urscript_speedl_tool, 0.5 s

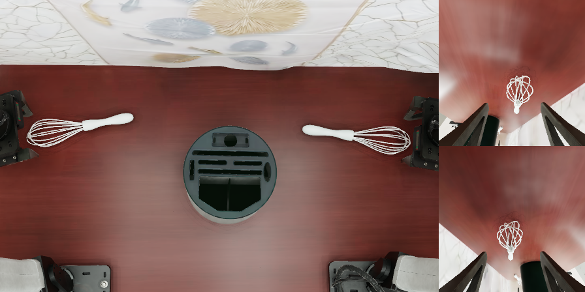R 356 875 159, -22 97 1, -13 -2 -99, 81. L -359 879 168, 23 97 1, -21 4 98, 81. Camera 954, 0 99 16, 100 0 0

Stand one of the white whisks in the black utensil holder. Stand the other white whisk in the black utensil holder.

speedl(in_tool([0.000, -0.002, 0.056, 0.01, 0.00, 0.01]), a=5) # right
rq_move(39) # right
speedl(in_tool([0.001, 0.001, 0.053, 0.00, 0.00, 0.00]), a=5) # left
rq_move(38) # left
